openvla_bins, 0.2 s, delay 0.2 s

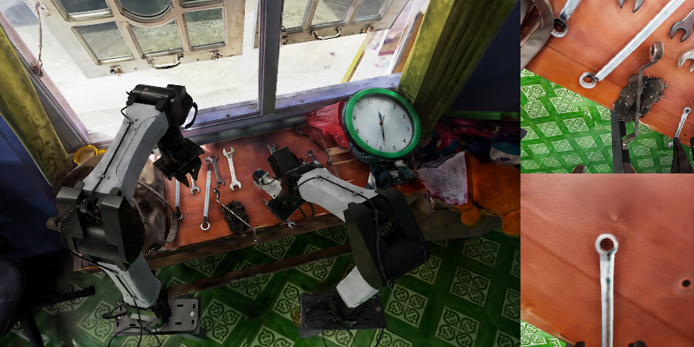R 58 103 889, -16 38 91, 68 -63 38, 30. L -174 15 761, 12 61 78, 68 -62 38, 23. Camera 848, 1 -52 -86

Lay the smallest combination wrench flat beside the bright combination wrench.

129 130 131 128 128 128 81 128 128 128 128 128 128 65
